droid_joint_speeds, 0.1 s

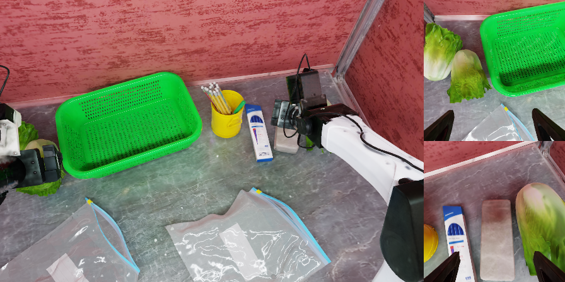R joints 5 108 80 -24 15 20, 495 -305 122, 62 -23 -75, -35 -94 0, 83. L joints 1 84 77 -44 0 -1, 396 304 224, 63 0 -77, 0 -100 1, 92. Camera 66 -7 750, 52 -9 -85, -16 -99 0

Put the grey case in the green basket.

[0.01, -0.01, 0.00, -0.02, 0.04, 0.02, 0.12, 0.00, 0.00, 0.00, 0.00, 0.00, 0.00, 0.00]
